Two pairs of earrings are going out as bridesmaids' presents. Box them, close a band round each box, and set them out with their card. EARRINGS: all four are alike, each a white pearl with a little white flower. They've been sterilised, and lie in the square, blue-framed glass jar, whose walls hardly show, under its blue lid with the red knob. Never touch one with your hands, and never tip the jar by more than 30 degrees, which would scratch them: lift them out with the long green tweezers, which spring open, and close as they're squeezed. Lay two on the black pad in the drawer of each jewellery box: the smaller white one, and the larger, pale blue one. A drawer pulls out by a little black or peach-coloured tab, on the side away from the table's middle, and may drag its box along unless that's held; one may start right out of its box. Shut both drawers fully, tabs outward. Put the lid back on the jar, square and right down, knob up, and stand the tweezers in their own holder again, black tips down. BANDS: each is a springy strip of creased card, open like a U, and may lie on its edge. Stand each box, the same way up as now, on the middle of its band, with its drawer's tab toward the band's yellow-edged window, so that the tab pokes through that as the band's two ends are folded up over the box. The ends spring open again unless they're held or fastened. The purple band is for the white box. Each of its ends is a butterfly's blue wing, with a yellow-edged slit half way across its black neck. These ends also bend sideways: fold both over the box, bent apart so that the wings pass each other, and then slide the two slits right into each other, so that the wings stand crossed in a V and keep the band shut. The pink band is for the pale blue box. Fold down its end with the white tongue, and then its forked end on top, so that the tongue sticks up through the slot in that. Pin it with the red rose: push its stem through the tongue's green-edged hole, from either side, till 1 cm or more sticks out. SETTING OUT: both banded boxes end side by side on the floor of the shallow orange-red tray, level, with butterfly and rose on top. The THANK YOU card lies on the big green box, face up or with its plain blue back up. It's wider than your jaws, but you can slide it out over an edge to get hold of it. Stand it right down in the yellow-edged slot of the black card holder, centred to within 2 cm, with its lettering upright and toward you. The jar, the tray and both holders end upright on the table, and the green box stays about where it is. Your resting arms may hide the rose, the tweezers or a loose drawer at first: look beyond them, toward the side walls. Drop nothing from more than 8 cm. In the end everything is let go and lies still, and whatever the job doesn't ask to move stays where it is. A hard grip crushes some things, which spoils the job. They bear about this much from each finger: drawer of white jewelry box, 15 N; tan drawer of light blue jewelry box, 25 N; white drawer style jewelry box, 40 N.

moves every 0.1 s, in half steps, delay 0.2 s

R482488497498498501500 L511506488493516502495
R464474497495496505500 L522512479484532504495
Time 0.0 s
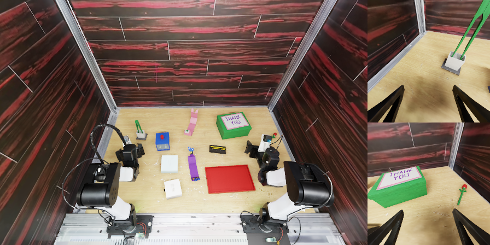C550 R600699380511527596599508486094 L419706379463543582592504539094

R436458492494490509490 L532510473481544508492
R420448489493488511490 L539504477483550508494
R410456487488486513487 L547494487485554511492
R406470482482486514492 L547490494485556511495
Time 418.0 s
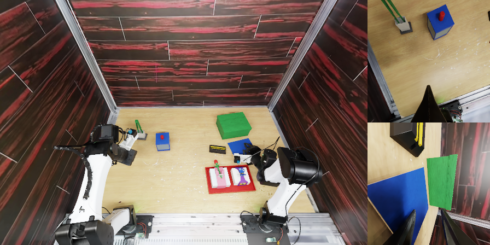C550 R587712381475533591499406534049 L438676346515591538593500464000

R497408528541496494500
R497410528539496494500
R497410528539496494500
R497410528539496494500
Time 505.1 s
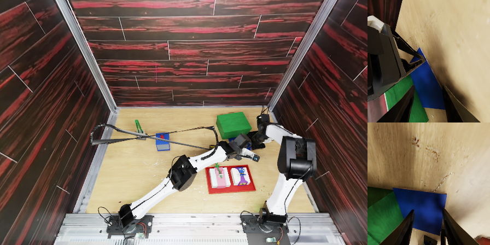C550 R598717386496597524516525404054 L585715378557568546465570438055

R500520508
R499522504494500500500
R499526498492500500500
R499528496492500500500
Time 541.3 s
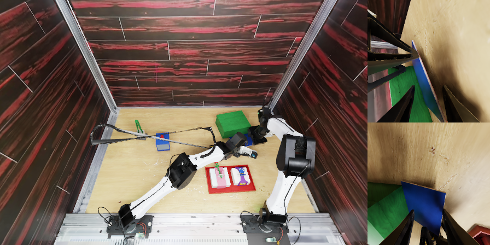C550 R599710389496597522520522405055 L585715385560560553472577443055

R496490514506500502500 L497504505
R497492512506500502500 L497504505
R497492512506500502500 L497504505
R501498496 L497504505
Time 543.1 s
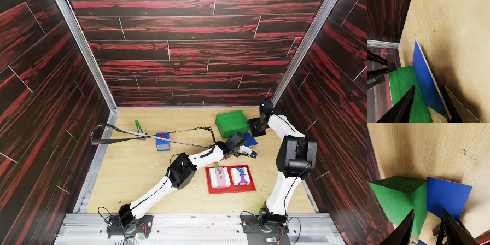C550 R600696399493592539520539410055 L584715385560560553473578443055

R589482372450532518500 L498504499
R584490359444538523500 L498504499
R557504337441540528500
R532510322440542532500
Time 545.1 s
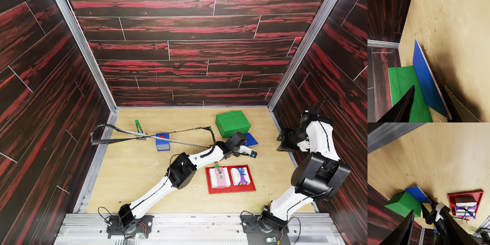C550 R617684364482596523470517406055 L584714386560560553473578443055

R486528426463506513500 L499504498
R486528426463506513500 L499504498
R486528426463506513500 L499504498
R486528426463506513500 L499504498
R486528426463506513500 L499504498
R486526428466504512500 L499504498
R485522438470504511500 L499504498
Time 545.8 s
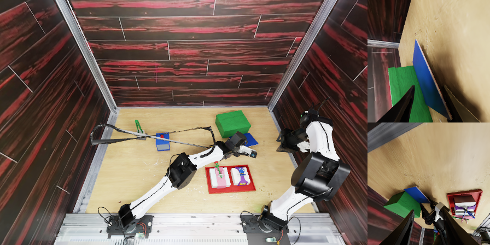C550 R617685362481596520468513406055 L584714386560560553473578443055

R486516451475502510500 L499504498
R486512459480500507500 L499504498
R487510462481500508500 L499504498
R487510463481500508500 L499504498
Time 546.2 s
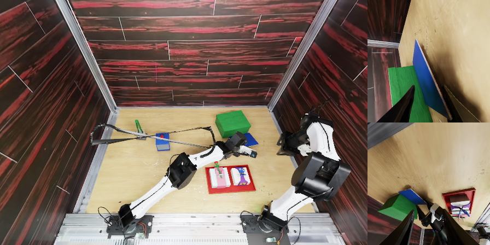C550 R617686359480597516467509406055 L584714386560560553473578443055

R487510463481500508500 L499504498
R487510463481500508500 L499504498
R487510463481500508500 L499504498
R487510463481500508500 L499504498
R487510463481500508500 L499504498
R488510466482500506500 L499504498
R490508475486500505500 L499504498
R494506484491500504500 L499504498
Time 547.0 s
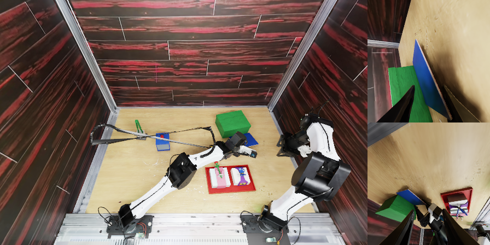C550 R616686356478597512467504406055 L584714386560560553473578443055

R497504489493500502500 L499504498
R496504491495500503500 L499504498
R498504493 L499504498
R498504493 L499504498
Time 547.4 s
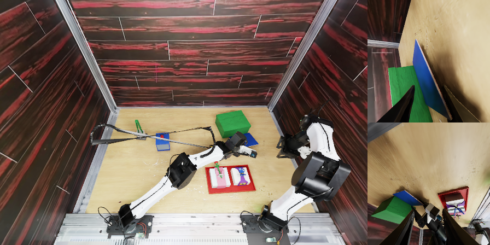C550 R616687355478597510466502406055 L584714386560560553473578443055

R496504493 L499504498
R496504493 L499504498
R496504493 L499504498
R498504493 L499504498
R497504495 L499504498
R497502495 L493496511499494496500
R497502495 L486490523499490489500
R497502495 L488486522496490484495
R497502495 L491480512491492481495
R497502495 L492474506488492482495
R497502495 L493466502488492482500
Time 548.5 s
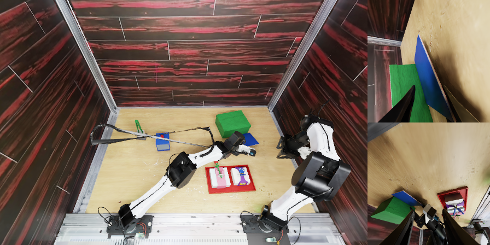C550 R616687355478597510466502406055 L584715389562556555480579442049

R499502498 L493462504491490481495
L490458506491490481500
L488450513492486481493
L484444521494482482495
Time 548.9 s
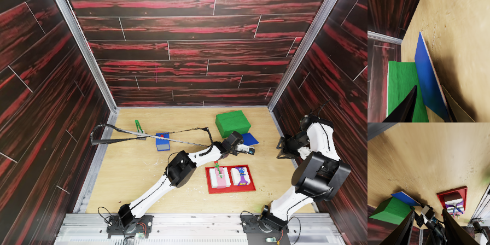C550 R615687355477597509466501406055 L583715389564554555487577438042

L484442523497482481493
L484436521497482479500
L486432521497482479493
L490426522498482477495
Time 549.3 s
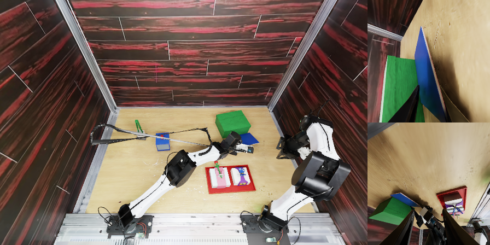C550 R615687355477597509466500406055 L581716390564554556494575435035

L492422523498484475492
L494416521501484473494
L499412520501484473491
L499408520499484471493
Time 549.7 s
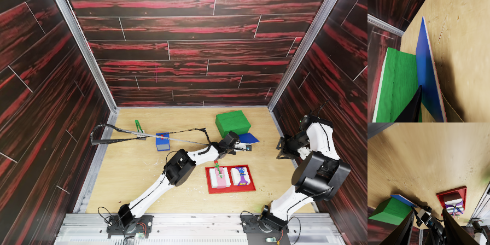C550 R615687355477597509467500406055 L580717391563553557501573432025

L499412518500486475495
L500418515499490479500
L507418504500494484500
L514418493500496485500
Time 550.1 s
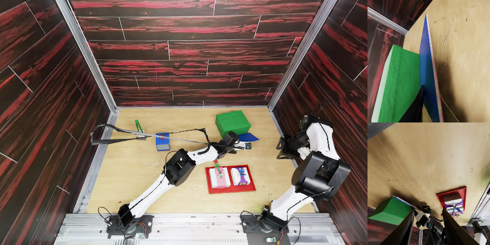C550 R615687355477597509467500406055 L579716393563550559507572431020

L512418493502496486500
L512418495502496486500
L512418495502496486500
L512418495502496486500
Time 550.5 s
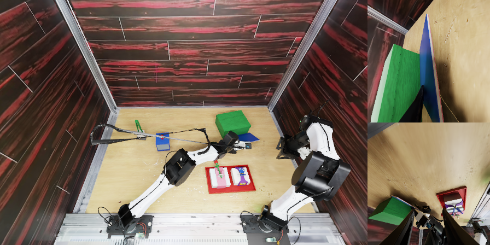C550 R615687355477597509467500406055 L579716393563550559507572431020

L512418495502496486500
L512418495502496486500
L512418495502496486500
L514420495504498486500
L516422494505500487500
L522424495508502486500
L526426496510504484500
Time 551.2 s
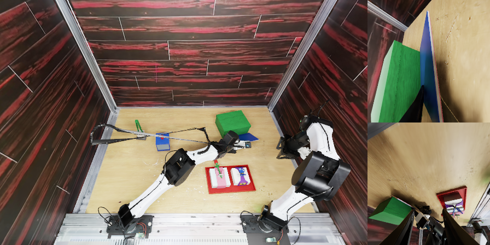C550 R616687355477597509467501406055 L578715393560553560509570429019

L528426497511506482500
L528426495511506482500
L528426495511506482500
L528426497511506482500
L528426497511506482500
L528426497511506482500
L500500500500500500500
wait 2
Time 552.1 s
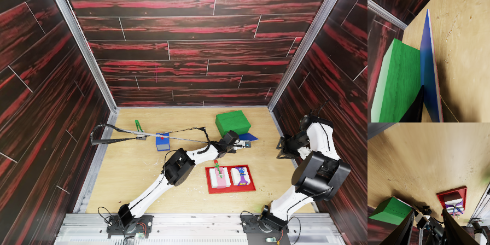C550 R616687355477597509467501406055 L577715392559554560510569428019

hold
L506460502503500495500
L509422504506500491500
L509416504506500491495
L511410505507502489495
L515404504510504486492
L518400503510504484494
L521390499513504483495
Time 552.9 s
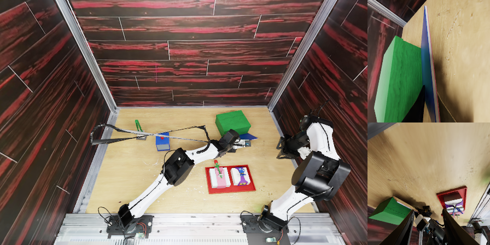C550 R616687355477597509467501406055 L575713392556557560509568427011

L524384496513506483495
L527372491513506481495
L529368483511508482500
L532364479513508481500
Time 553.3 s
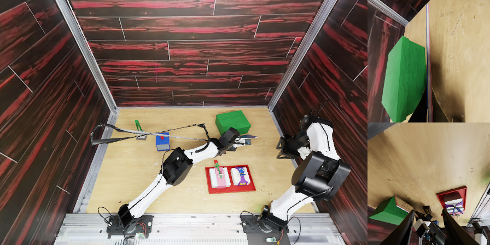C550 R616687355477597509467501406055 L573709392554559560508567426004

L536352481514508477500
L540350482517506474506
L544350481518508472500
L545362485520508472500
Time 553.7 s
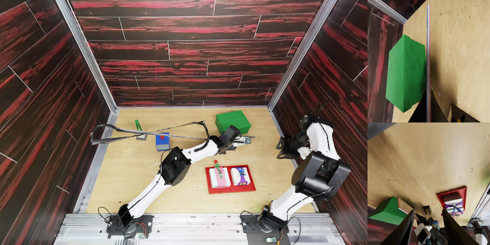C550 R616687355477597509467501406055 L572705390552562559507565425004

L544376491520508472500
L540416496516506477500
L538450497513506483500
L538448497513506481500
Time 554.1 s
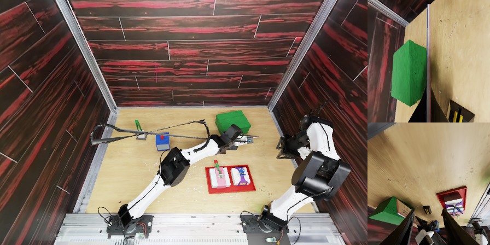C550 R616687355477597509467501406055 L572702389552562558506566425004

L540446496513506481500
L540444496514508479500
L540444496514508479500
L540444496513508481500
L542444497514508479500
L542442497514508479500
L542442497514508479500
L542442497514508479500
L542442497514508479500
L542442497514508479500
L540442498514506479500
L534446503513506481500
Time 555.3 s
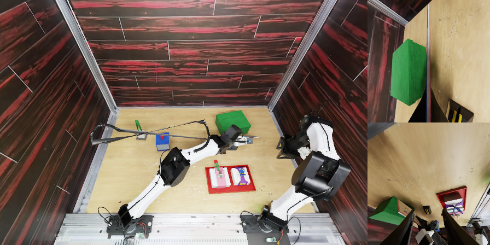C550 R616687355477597509467501406055 L573702388553562559506566425004

L527450507511504482500
L520454509510504486500
L518456511510502486500
L518456511510502486500
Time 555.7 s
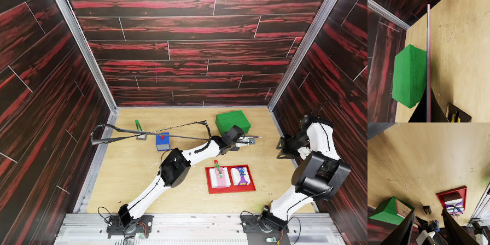C550 R616687355477597509467501406055 L575701387554560559507567426004

L518458511510502486500
L518458511510502486500
L518458511510502486500
L518458509510502486500
L518460511510502486500
L516462508507502487500
L514466508507502489500
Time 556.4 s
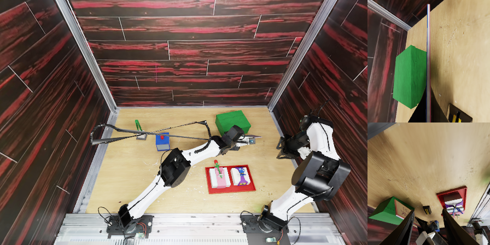C550 R616687355477597509467501406055 L575700388555558559508567426004

L513468507506502491500
L511472505506502491500
L511476505506502491500
L511476505506502493500
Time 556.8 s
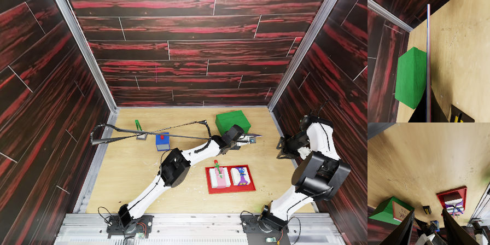C550 R616687355477597509467501406055 L576699388556557560509568427004

L509478504506502493500
L509478504506502493500
L509478504506502493500
L509478504506502493500
L509478504506502493500
L509480504504502493500
L507484504503502495500
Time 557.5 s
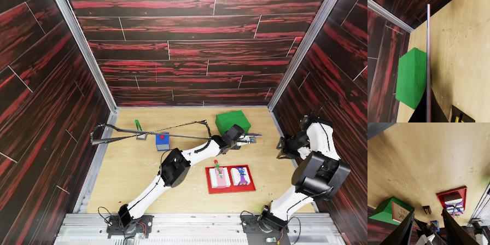C550 R616687355477597509467501406055 L576698388557556560509568428004

L506486502
L504488501
L504490501
L504490501
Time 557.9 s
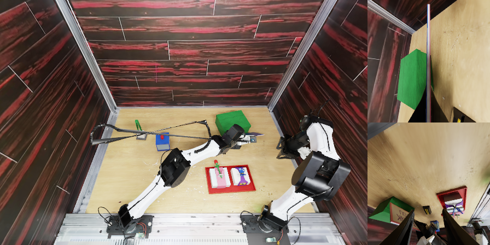C550 R616687355477597509467501406055 L577697389557555561510569428004

L504490501
L477476502489508495500
L450462503477514492500
L429462496465518493500
L411456500461516492500
L408466495456516493500
L415488478451520498500
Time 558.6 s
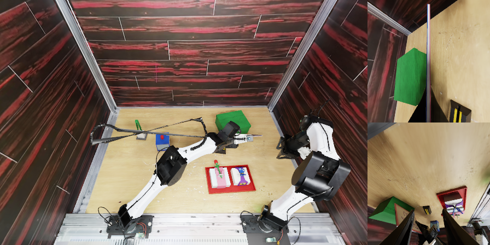C550 R616687355477597509467501406055 L568692390564560549507559419004

L420510465448526501500
L420522458448530503500
L417516460450530503500
L416502464452528500500
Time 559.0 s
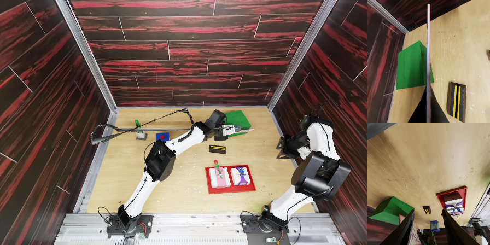C550 R616687355477597509467501406055 L556691390569566530500542409004

L415520461448526501500
L417536460444526502500
L422532459444526500500
L424538457442526499500
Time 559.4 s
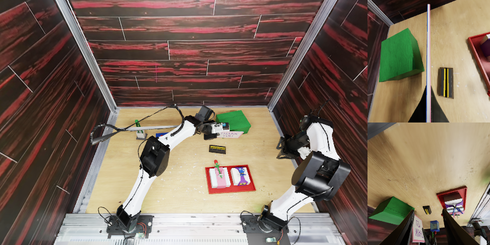C550 R616687355477597509467501406055 L545693389570570512493524403004

L446548455452520502500
L465554454460516504500
L485544448469510506500
L496534451475506508500
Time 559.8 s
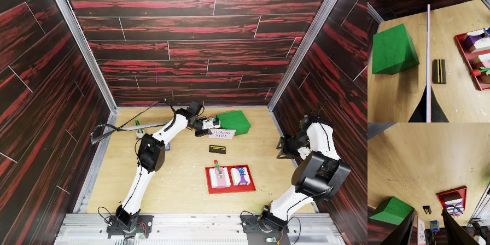C550 R616687355477597509467501406055 L536693389572570498486511402004

L497532458477504508500
L496532460477504508500
L493532465478502507500
L489530470480502507500
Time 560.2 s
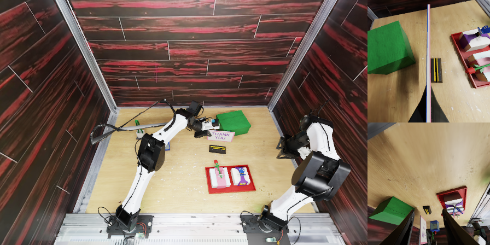C550 R616687355477597509467501406055 L537694386571570495485509402004

L491528473480502507500
L491528473480502507500
L490528475480502505500
L492528475482502506500
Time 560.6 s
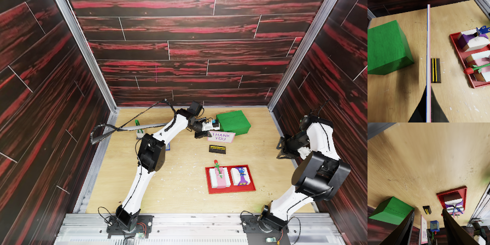C550 R616687355477597509467501406055 L537694386570571494484508402004

L492528475482502506500
L492528475482502506500
L492528475482502506500
L492528475482502506500
L492528475482502506500
L493526478482502504500
L496524482485502502500
